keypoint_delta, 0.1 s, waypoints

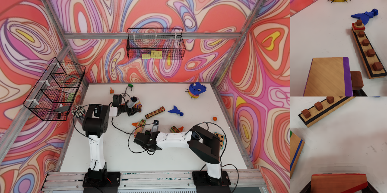R 62 851 372, 14 70 70, 98 1 -21, 63. L -48 845 572, 84 42 34, 37 0 -93, 42. Camera 891, 0 78 63, 100 0 0

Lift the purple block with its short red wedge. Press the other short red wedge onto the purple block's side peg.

R518452512517519470438516500 L500500500484500539516500461
